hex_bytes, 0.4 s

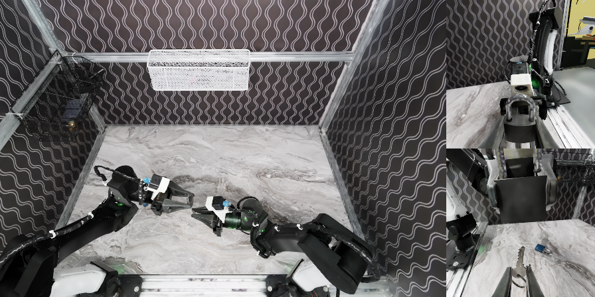R -87 705 305, -99 0 17, 17 1 98, 15. L -106 626 310, 98 -1 -18, -18 8 -98, 32. Camera 892, 0 78 63, 100 0 0

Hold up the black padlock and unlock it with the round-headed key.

8068137FA800800800FFF7FB8047F78007F67F8FFF
